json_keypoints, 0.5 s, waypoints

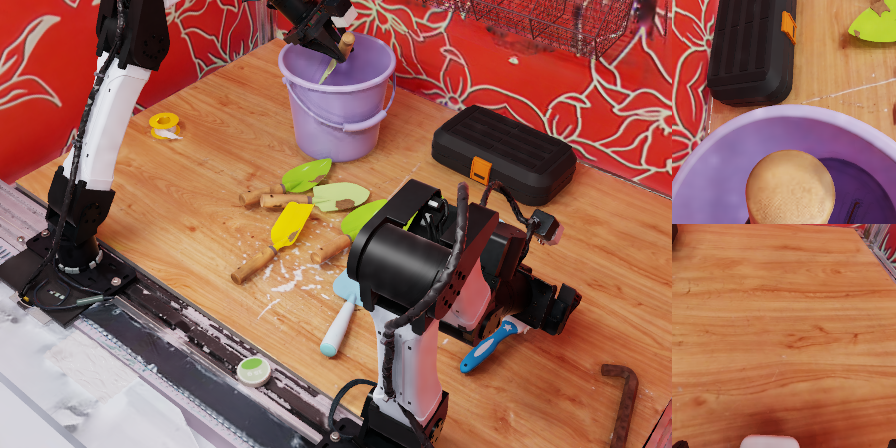R 351 -318 69, 88 -19 -44, -15 -98 13, 92. L 496 170 215, 32 -65 -69, -91 -2 -41, 22. Camera -440 -563 856, 59 47 -66, 63 -78 1
{"right": {"points": [246.0, -294.9, 121.5, 359.8, -262.9, 61.7, 343.1, -372.5, 75.8]}, "left": {"points": [457.6, 247.7, 297.5, 476.9, 169.7, 205.9, 515.3, 170.3, 223.2]}}

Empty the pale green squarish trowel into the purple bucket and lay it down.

{"right": {"points": [246.1, -294.9, 121.5, 359.8, -262.9, 61.8, 343.1, -372.5, 75.8]}, "left": {"points": [455.3, 263.0, 312.8, 482.3, 171.0, 238.9, 510.3, 173.7, 252.3]}}
